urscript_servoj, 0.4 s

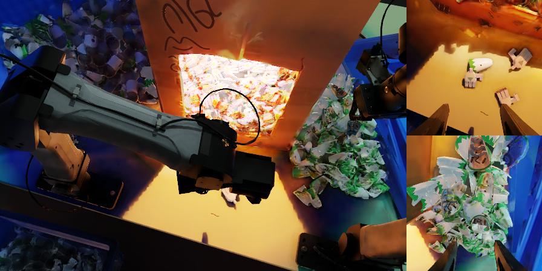R joints 4 89 72 -66 -4 -18, 295 -279 143, 12 7 -99, 37 -93 -3, 45. L joints -83 101 74 -69 -16 -108, 81 28 99, 26 13 -96, 41 -91 -2, 60. Camera -113 -30 717, 41 12 -90, 27 -96 0
servoj([0.0714, 1.5541, 1.2626, -1.1565, -0.0657, -0.3095]) # right
rq_move(130) # right
servoj([-1.4490, 1.7543, 1.2867, -1.2026, -0.2771, -1.8792]) # left
rq_move(88) # left

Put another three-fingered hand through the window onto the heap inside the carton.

servoj([-1.4609, 1.7532, 1.2863, -1.2030, -0.2441, -1.8997]) # left
rq_move(89) # left
